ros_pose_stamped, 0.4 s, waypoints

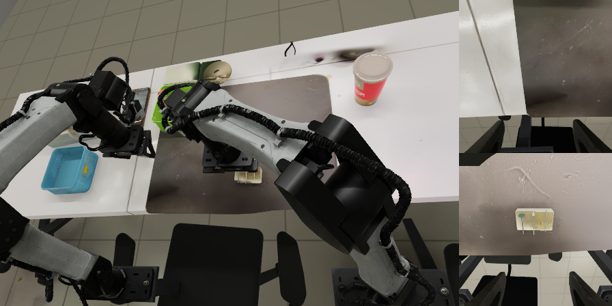R 238 -27 126, 1 1 -100, -6 -100 -1, 69. L 302 240 121, -1 0 -100, -6 -100 0, 69. Camera -27 -189 717, 44 27 -86, 4 -96 -28
right_pose: {position: {x: 0.2378, y: -0.0274, z: 0.1263}, orientation: {x: -1.000, y: 0.030, z: -0.003, w: 0.003}}
right_gripper: {position: 0.0694}
left_pose: {position: {x: 0.3020, y: 0.2402, z: 0.1209}, orientation: {x: 0.999, y: -0.032, z: -0.006, w: 0.000}}
left_gripper: {position: 0.0692}

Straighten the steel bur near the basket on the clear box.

right_pose: {position: {x: 0.2268, y: -0.0429, z: 0.1389}, orientation: {x: -1.000, y: 0.030, z: 0.006, w: -0.006}}
right_gripper: {position: 0.0703}
left_pose: {position: {x: 0.3018, y: 0.2402, z: 0.1211}, orientation: {x: 0.999, y: -0.032, z: -0.006, w: 0.000}}
left_gripper: {position: 0.0701}
